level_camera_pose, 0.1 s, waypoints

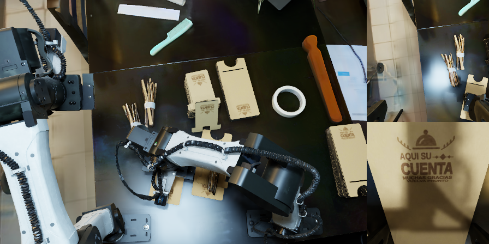R -37 904 178, 0 100 1, -98 -1 19, 93. L -239 599 280, 0 88 47, 100 0 2, 94. Camera 918, 0 94 33, 100 0 0
R491726295500600501402499519093 L440650320500588547600500502094

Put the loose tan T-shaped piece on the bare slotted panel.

R490716295500600501402499519094
